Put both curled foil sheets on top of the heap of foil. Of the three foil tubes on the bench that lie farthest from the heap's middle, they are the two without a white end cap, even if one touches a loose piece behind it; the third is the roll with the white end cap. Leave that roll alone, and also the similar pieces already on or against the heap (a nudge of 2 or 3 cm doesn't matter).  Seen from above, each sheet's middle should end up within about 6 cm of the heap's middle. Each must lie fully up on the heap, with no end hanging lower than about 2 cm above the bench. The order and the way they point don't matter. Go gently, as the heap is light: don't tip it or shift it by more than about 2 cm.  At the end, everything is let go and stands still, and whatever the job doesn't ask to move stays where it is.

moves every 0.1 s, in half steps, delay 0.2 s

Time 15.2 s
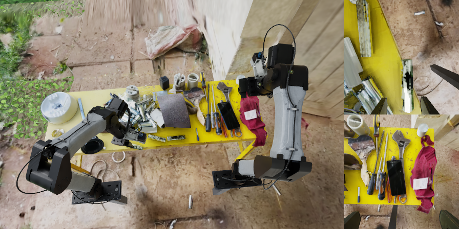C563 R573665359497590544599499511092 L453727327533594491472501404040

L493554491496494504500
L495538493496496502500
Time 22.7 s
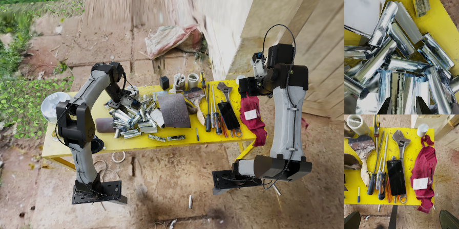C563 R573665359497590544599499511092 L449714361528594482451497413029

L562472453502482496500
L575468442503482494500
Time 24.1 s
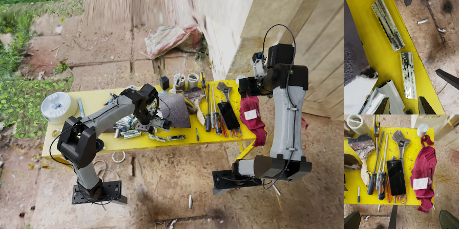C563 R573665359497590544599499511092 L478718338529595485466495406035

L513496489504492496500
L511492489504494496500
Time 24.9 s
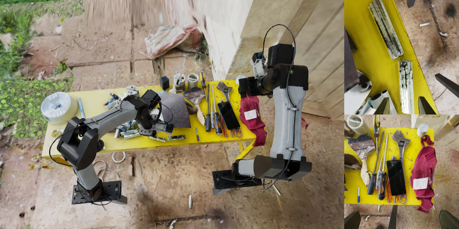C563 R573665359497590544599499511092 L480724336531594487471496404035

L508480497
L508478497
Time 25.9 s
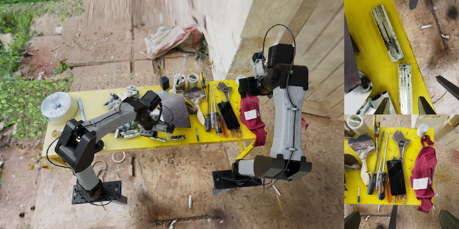C563 R573665359497590544599499511092 L481722336532594489472498404035

hold
L494516499
L488532499500496500500
L484552495
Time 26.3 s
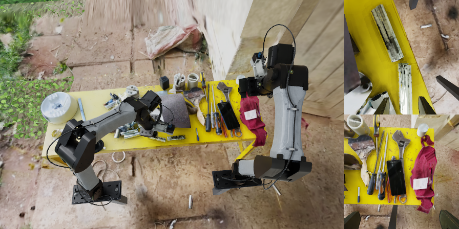C563 R573665359497590544599499511092 L481723336533594490472499404035

L482560496498494504500
L486556499498494504500
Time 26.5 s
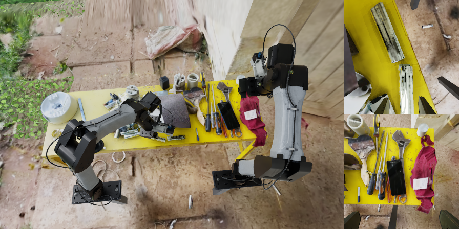C563 R573665359497590544599499511092 L481726335533594491473500404035

L488556499496496504500
L488550497493496505500
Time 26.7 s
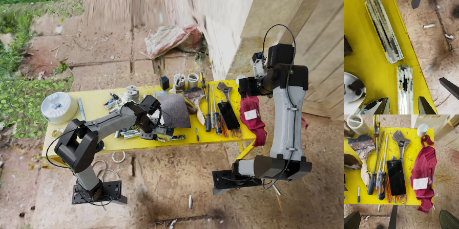C563 R573665359497590544599499511092 L481730335534594493473502404035

L488548495492498505500
L488540495492498505500
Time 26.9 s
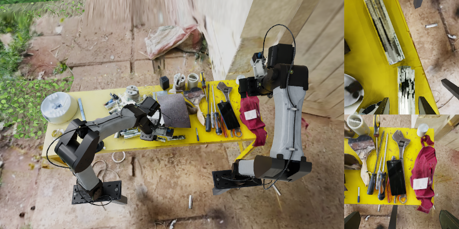C563 R573665359497590544599499511092 L481732335534594493474503404035

L490532497492498505500
L490528497493498505495
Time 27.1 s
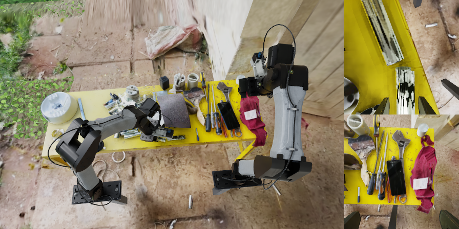C563 R573665359497590544599499511092 L480733335534594493474502404035

L492526497493498505495
L490524497493498505493
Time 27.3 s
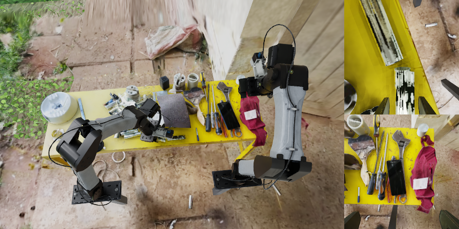C563 R573665359497590544599499511092 L480734335534594493474502404031

L490524497493498505493
L492520497494498503493
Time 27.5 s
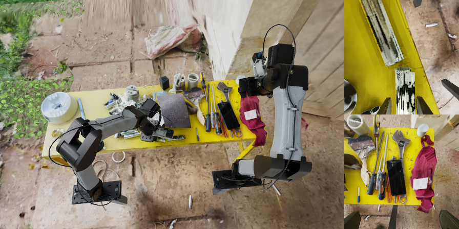C563 R573665359497590544599499511092 L480735335533594492474501403026

L494512499496498502493
L496506502498498502493
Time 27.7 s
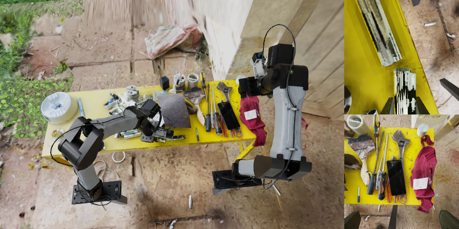C563 R573665359497590544599499511092 L480736335532594491474499403021

L498502502500500500493
L500500500500500500493
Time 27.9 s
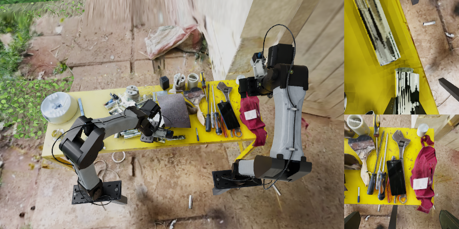C563 R573665359497590544599499511092 L479737335532594490474499403017

L500500500500500500493
L500500500500500500495
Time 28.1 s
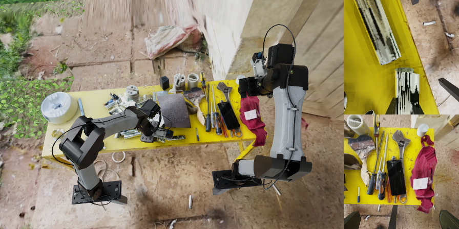C563 R573665359497590544599499511092 L479737335532594490475499403016

L500500500500500500506
L498484500
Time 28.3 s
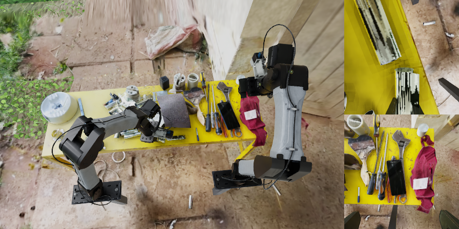C563 R573665359497590544599499511092 L479737335532594490475499403016

L498468500
L498434504
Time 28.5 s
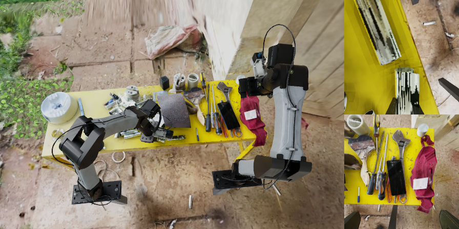C563 R573665359497590544599499511092 L479737334532594490475498403016

L501400510504504496500
L496370544511510491500
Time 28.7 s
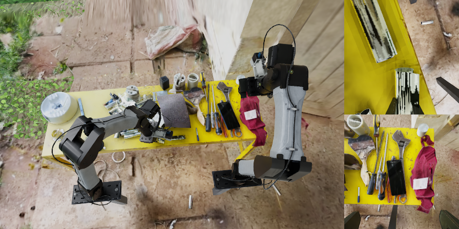C563 R573665359497590544599499511092 L477735332527595484475491403016

L486354569517516485500
L473388582517520485500
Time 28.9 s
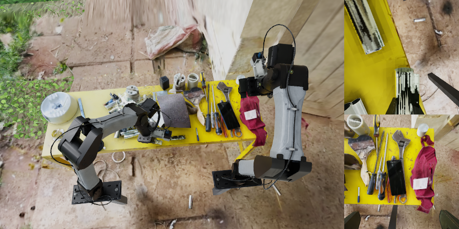C563 R573665359497590544599499511092 L476729333526595483475489404016

L467424579517524485500
L463452575513526487500
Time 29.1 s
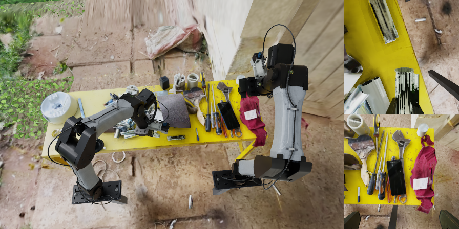C563 R573665359497590544599499511092 L471718341528595486474493404016

L477474550509524491500
L477480550507524493500
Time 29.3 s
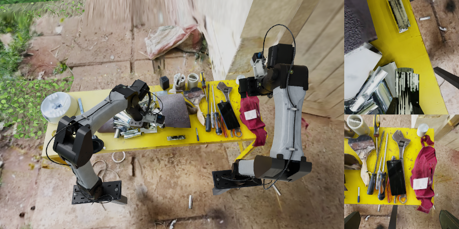C563 R573665359497590544599499511092 L468715346529595486471495404016

L471478554507524493500
L464476569507524491500
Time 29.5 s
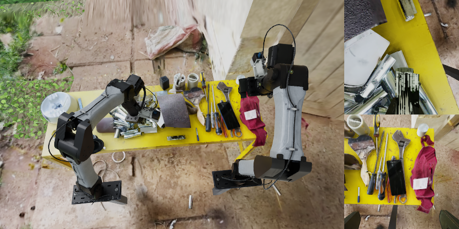C563 R573665359497590544599499511092 L465716349528595485468494406016

L473480554507520491500
L475480554509522491500
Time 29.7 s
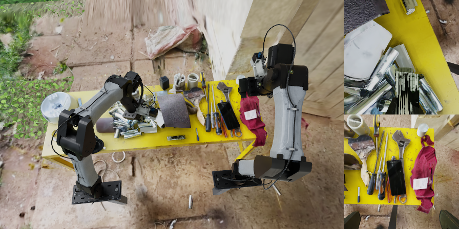C563 R573665359497590544599499511092 L459715355528595483464494407016

L471478558507522493500
L464478569509522493500
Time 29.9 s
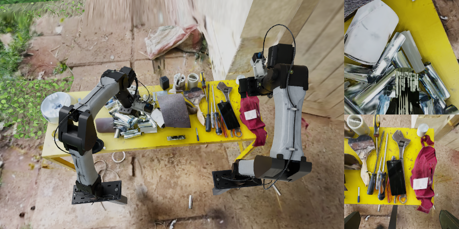C563 R573665359497590544599499511092 L457714359528594482461494408016

L473484554509518493500
L476490548509520493500
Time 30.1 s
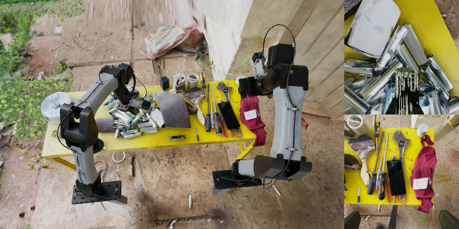C563 R573665359497590544599499511092 L453714364528594481458494409016

L476492544507520495500
L478496546508518495500
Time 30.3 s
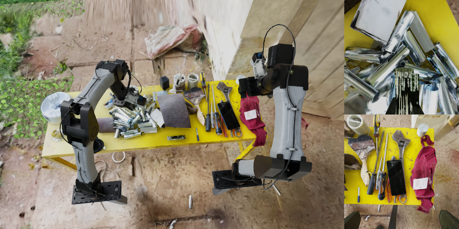C563 R573665359497590544599499511092 L451714367528594481456495410016

L474498542506516497500
L481494532506514497500
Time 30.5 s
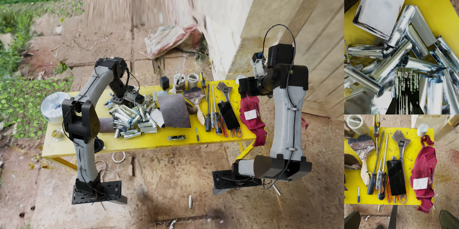C563 R573665359497590544599499511092 L448715371529594480453495412016

L492500525508512497500
L496504518508510499500
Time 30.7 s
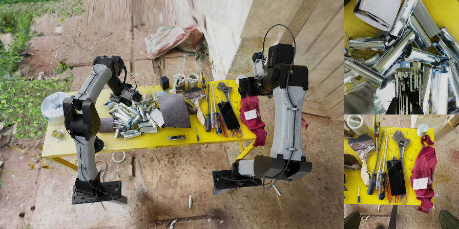C563 R573665359497590544599499511092 L446716373529594479451496413016

L499506514506508499500
L497508514504506498500
